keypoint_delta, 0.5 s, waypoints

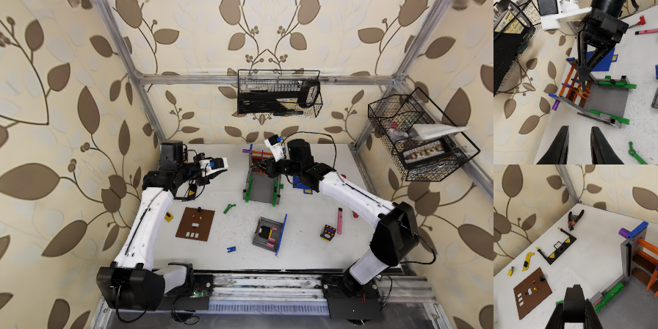R 50 623 507, -76 44 48, 64 38 67, 15. L -89 560 444, 78 41 47, 21 54 -81, 22. Camera 889, -1 78 63, 100 1 0

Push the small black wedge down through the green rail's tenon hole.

R469486468490447512465445489 L500500500502504497500499504
